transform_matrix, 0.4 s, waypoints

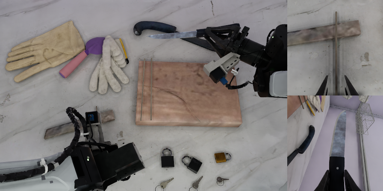R 467 -190 146, 56 83 -5, -12 15 98, 26. L 189 102 28, 56 8 -82, 13 -99 -1, 25. Camera -1 1 723, 44 -2 -90, -1 -100 2
right matrix: -0.821 -0.122 0.558 0.467 0.541 0.145 0.828 -0.190 -0.182 0.982 -0.053 0.146; gripper: 0.026
left matrix: 0.818 0.130 0.560 0.189 0.100 -0.991 0.084 0.102 0.566 -0.012 -0.824 0.028; gripper: 0.025

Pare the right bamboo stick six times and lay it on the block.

right matrix: -0.821 -0.121 0.558 0.467 0.541 0.145 0.828 -0.190 -0.181 0.982 -0.053 0.146; gripper: 0.000
left matrix: 0.817 0.137 0.560 0.190 0.106 -0.991 0.087 0.101 0.567 -0.012 -0.824 0.012
